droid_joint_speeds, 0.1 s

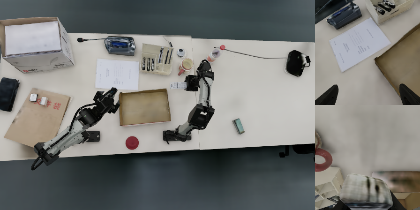R joints -16 105 86 -74 -16 73, 328 -351 118, 3 29 -96, -100 -2 -3, 48. L joints -50 60 58 -48 -17 -9, 223 127 220, 63 -27 -73, -51 -85 -13, 94. Camera 9 8 1331, 15 -14 -98, -1 -99 14

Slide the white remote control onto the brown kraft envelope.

[0.40, -0.14, -0.12, 0.09, -0.03, -0.01, 0.96, -0.60, 0.25, 0.08, 0.08, -0.33, -0.23, 0.00]
